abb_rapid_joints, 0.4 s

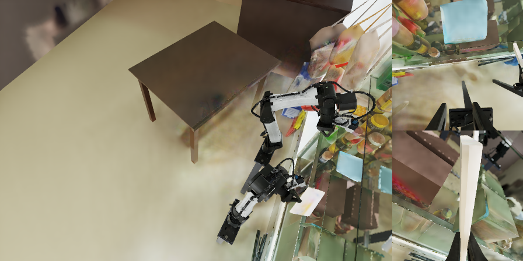R joints 71 101 24 39 60 0, 237 13 162, 95 9 -31, 25 -80 55, 9. L joints 21 64 91 -91 9 21, 199 275 411, 45 0 -89, -4 -100 -2, 32. Camera -51 -518 1315, -27 46 -85, 86 51 0
T_ROB_R: MoveAbsJ [71.4,101.4,23.8,38.9,60.3,-0.3], vmax, fine, tool0;
T_ROB_R: g_MoveTo 8.7;
T_ROB_L: MoveAbsJ [20.8,64.5,90.6,-90.9,9.3,20.8], vmax, fine, tool0;
T_ROB_L: g_MoveTo 32.0;

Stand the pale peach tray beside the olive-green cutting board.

T_ROB_R: MoveAbsJ [71.4,101.6,23.4,39.7,61.4,-0.9], vmax, fine, tool0;
T_ROB_R: g_MoveTo 0.0;
